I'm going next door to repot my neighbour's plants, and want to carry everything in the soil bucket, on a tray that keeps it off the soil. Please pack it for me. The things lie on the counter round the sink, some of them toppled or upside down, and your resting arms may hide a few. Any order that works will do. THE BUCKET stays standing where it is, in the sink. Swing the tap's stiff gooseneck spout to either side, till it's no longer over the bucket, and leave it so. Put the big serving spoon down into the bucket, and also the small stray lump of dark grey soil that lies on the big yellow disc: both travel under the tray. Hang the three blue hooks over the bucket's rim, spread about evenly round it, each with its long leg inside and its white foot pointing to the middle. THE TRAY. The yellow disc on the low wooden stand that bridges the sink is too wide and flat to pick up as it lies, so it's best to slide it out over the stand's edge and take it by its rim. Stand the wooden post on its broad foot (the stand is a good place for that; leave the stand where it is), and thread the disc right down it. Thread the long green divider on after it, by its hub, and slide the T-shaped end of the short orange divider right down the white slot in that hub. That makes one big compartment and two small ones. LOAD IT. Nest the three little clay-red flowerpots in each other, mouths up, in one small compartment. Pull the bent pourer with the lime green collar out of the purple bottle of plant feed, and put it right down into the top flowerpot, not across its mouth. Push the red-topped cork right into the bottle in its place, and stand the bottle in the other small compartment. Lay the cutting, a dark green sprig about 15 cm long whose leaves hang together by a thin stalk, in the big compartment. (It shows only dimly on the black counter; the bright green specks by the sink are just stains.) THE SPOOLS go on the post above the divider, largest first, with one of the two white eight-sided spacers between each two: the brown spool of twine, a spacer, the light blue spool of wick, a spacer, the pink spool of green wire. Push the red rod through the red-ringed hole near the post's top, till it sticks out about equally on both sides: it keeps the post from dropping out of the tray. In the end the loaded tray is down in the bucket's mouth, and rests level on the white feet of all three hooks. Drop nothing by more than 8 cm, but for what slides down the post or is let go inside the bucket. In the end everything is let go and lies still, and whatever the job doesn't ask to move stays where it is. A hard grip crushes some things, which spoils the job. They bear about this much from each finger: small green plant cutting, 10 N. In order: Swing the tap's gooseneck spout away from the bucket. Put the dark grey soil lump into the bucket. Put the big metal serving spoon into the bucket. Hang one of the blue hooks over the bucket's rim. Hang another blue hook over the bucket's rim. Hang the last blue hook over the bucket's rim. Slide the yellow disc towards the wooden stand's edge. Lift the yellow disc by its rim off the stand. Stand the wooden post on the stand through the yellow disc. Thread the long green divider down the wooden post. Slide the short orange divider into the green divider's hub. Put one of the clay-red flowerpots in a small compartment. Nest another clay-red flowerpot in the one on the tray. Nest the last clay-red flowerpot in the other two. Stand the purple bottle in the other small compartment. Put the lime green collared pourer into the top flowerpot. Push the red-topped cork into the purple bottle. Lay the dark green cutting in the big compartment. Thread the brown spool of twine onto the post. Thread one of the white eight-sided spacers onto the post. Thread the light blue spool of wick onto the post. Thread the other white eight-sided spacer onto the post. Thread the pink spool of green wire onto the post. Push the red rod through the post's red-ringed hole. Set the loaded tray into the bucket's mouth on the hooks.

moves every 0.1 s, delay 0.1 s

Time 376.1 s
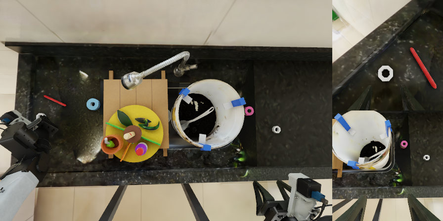C584 R578609210500582557600500501068 L384664253452571552572499569047

L493510504
L494509504
L494508504
L495508504
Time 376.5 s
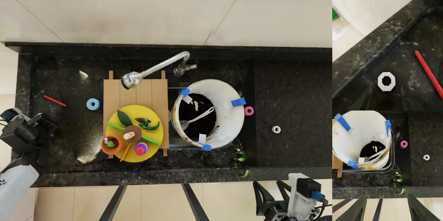C584 R578609210500582557600500501068 L382667255451571550572500570047

L496506504
L496505504
L496506504
L497505504
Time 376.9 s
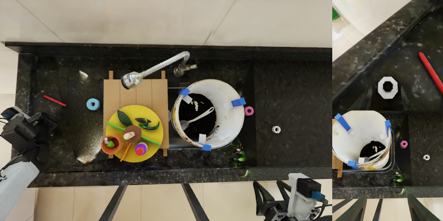C584 R578609210500582557600500501068 L380669256451571550571500570047

L499504503
L501501502
L502500501
L502500501
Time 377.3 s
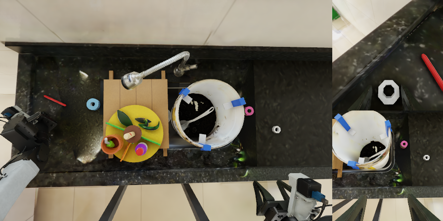C584 R578609210500582557600500501068 L380670256451571550571500570047

L502500501
hold
L501500501500501500460
L501500500500500500460
L500500500500500500471
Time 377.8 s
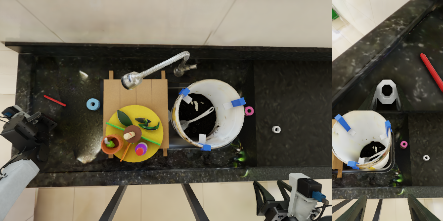C584 R578609210500582557600500501068 L380670256451571550572500569030

L500500500501500500471
L500500500500500500471
hold
L501501498
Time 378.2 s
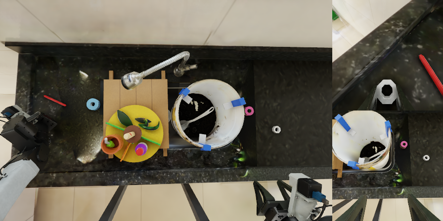C584 R578609210500582557600500501068 L380670257451571551572500569030

L501501499
L501501499
L500501499
hold
hold
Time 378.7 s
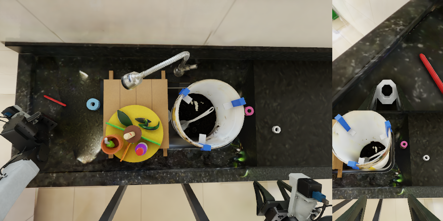C584 R578609210500582557600500501068 L380670257451571551572500569030

L507478504501501500490
L513457508502503501490
L524451503502505501490
L532447502504507502490
L537457497503508501490
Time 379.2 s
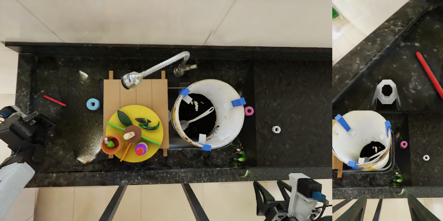C584 R578609210500582557600500501068 L384661256453572551574501568030

L547464492501510500490
L554464490500512500490
L561457491501514500490
L563451494503514500490
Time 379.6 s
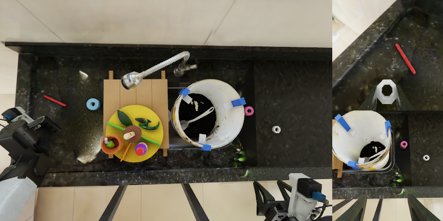C584 R578609210500582557600500501068 L399652252459574554581502559030

L559451492503512501490
L556454490502510502490
L555451493503510502490
L553445497506510501490
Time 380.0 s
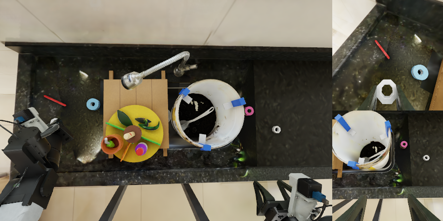C584 R578609210500582557600500501068 L418638250467574558589503546030

L554444497506510501490
L557441497507510500490
L558439498508510500490
L557439498508510499490
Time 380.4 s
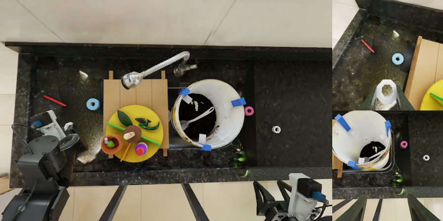C584 R578609210500582557600500501068 L436625247476575562594503533030

L556440497508510499490
L556441496507510498490
L552449496506509498490
L546456497506507498490
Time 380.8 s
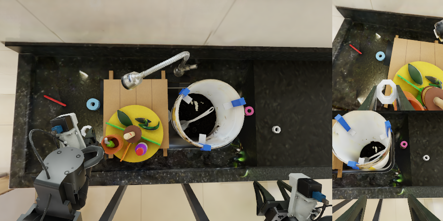C584 R578609210500582557600500501068 L455612245486575565598503518030

L541464497505506498490
L546460495504508498490
L553455494503511498490
L544464498504509498490
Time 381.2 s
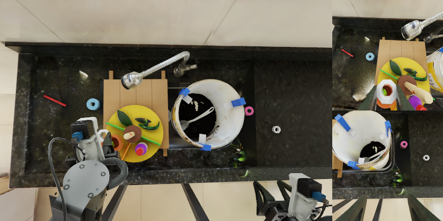C584 R578609210500582557600500501068 L470600242494575566600502507030

L530479501503505499490
L517493500
L515496500500501500490
L512494500
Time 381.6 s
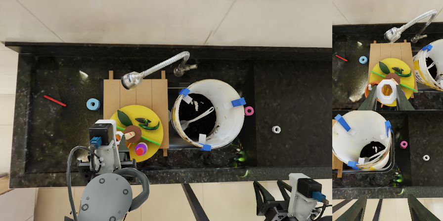C584 R578609210500582557600500501068 L477596242498574567600502501030

L509496501503500499490
L507500502504500498490
L506504502504499498490
L505508498
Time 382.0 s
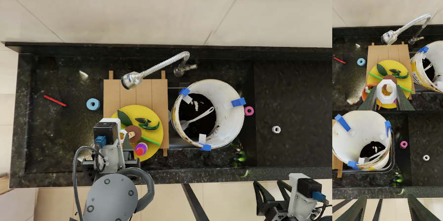C584 R578609210500582557600500501068 L479595244500572570600500500030

L503507495
L503503496
L503504496
L503503496
L503503496
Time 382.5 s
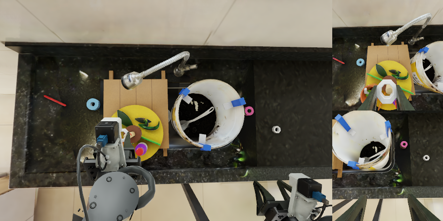C584 R578609210500582557600500501068 L479596244499572569600501500030

L502501496
L501499497
L500497498
L500495499
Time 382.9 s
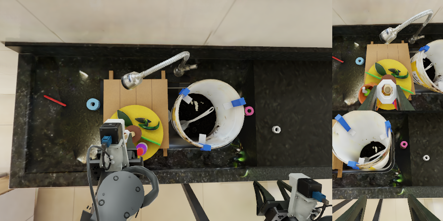C584 R578609210500582557600500501068 L480598243499573569600501501030

L499495499
L500495499
L500496499
hold
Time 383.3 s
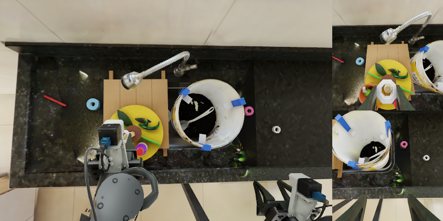C584 R578609210500582557600500501068 L480597243499572570600500501030

hold
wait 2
L501503499501501500490
L501506499502500500490
L500509497502500500490
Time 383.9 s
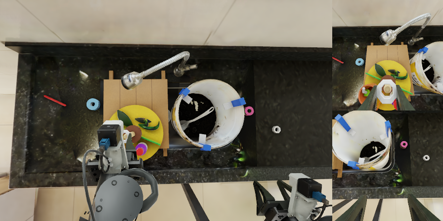C584 R578609210500582557600500501068 L480597243500571571600499501030

L500510497
L499510498
L499509499
L499506500
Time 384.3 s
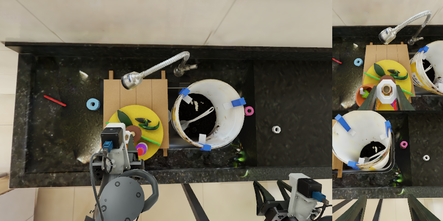C584 R578609210500582557600500501068 L480601243500570572600499501030

L499506500
L499507500
L499507499
L499507499
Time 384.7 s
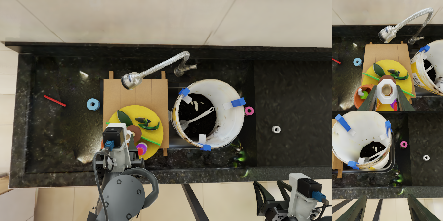C584 R578609210500582557600500501068 L480603242499570571600500501030

L499506500
L499506500
L500504499
L500502500
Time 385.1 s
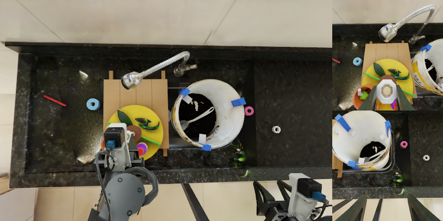C584 R578609210500582557600500501068 L480604243499570572600500501030

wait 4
L499501500501500500514
L500501500501500500512
L500501499500500500510
hold
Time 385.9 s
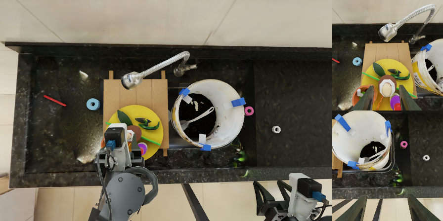C584 R578609210500582557600500501068 L480605243499569572600500501042

hold
hold
hold
hold
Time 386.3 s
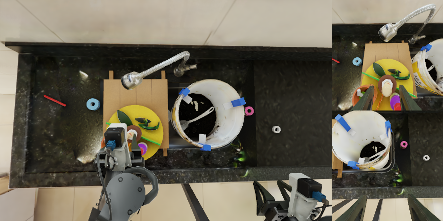C584 R578609210500582557600500501068 L480605242499569572600499501042

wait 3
L499490491
L499480482
L486479480499501500500
L473482485500503499500
L470490489499504499500
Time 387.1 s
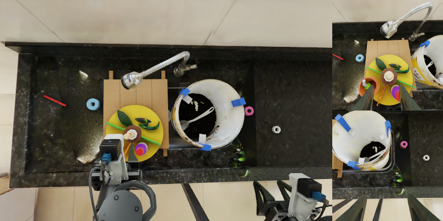C584 R578609210500582557600500501068 L477598236500570572600499501042

L463502494498505500500
L463508498497508501500
L463509501498509500500
L468516505498510500524
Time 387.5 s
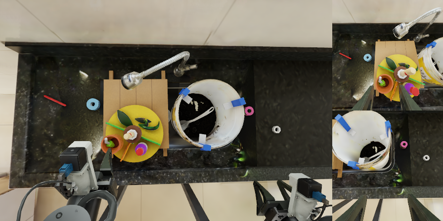C584 R578609210500582557600500501068 L463598235500570571600499501042

L473524507498511500524
L475533509496512501511
L483528506496511501500
L486531509497511500500
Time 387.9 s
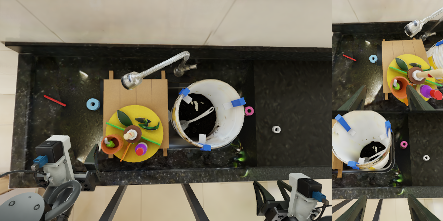C584 R578609210500582557600500501068 L452604237504570571600499496065

L487538512497510500500
L482548513495510500500
L483553513494510500500
L485552514495510500500
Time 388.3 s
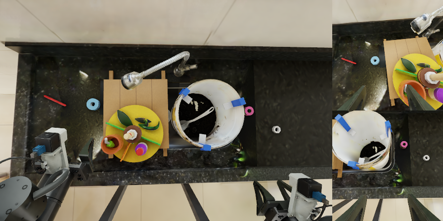C584 R578609210500582557600500501068 L447613241508569572600499491065

L487551514496510500500
L492539509496508499500
L491539508495508499500
L488540511497508499500
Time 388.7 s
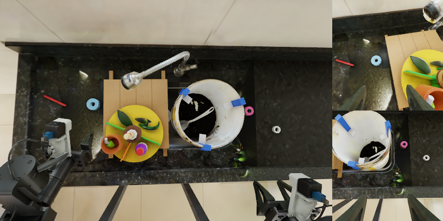C584 R578609210500582557600500501068 L443623246511570570599499485065

L484548514496508499500
L489541507495507499500
L489538510497507499500
L486533518500508499500
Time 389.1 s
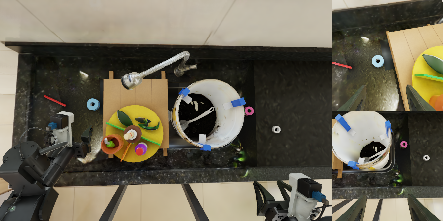C584 R578609210500582557600500501068 L439633250514571570598499482065

L483538520500508499500
L483541520499508499500
L483535523501508499500
L483534523501508499500
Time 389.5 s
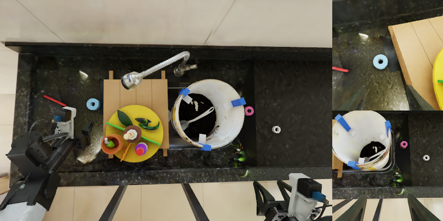C584 R578609210500582557600500501068 L434646255517572567597498478065

L487526517501507499500
L491523516501507499500
L493520517502506499500
L492521517502506499500
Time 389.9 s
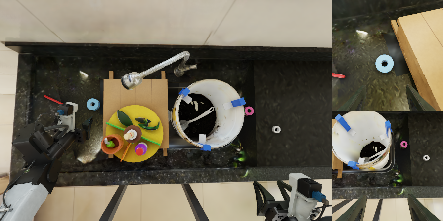C584 R578609210500582557600500501068 L431654259519572567597498474065

L492522513501505499500
L492518512501504499500
L493514512502504499500
L494510510502503499500
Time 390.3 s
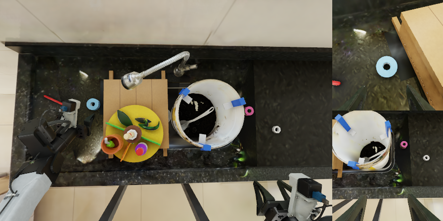C584 R578609210500582557600500501068 L430659261521572566596498472065

L497509509501503499500
L500509508
L502509509501502500500
L505510508
